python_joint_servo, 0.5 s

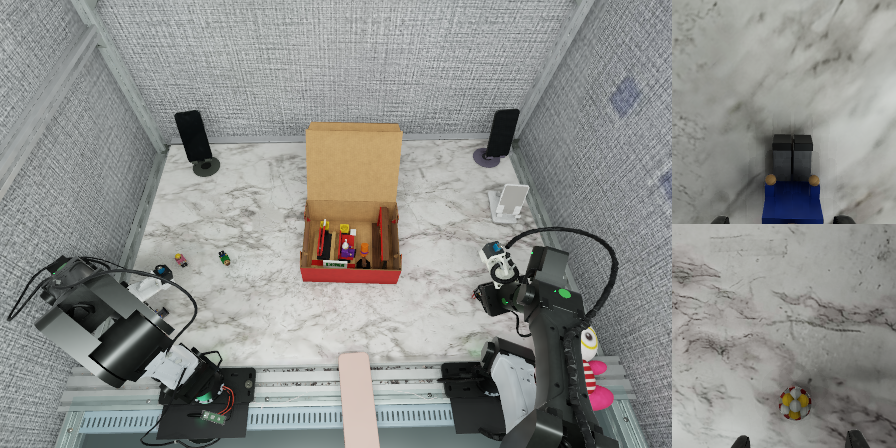R joints -23 41 26 -50 -18 -34, 178 -323 70, 49 12 -86, 26 -97 0, 40. L joints 54 83 46 -53 10 98, 152 463 37, 13 -11 -99, -69 -72 -1, 46. Camera -144 30 856, 55 -1 -84, -2 -100 0
right.servo_j([-0.401, 0.721, 0.449, -0.865, -0.322, -0.588])
right.gripper.move(0.040)
left.servo_j([0.934, 1.453, 0.800, -0.930, 0.169, 1.705])
left.gripper.move(0.046)

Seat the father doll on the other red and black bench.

right.gripper.move(0.041)
left.servo_j([0.922, 1.468, 0.772, -0.904, 0.164, 1.693])
left.gripper.move(0.036)
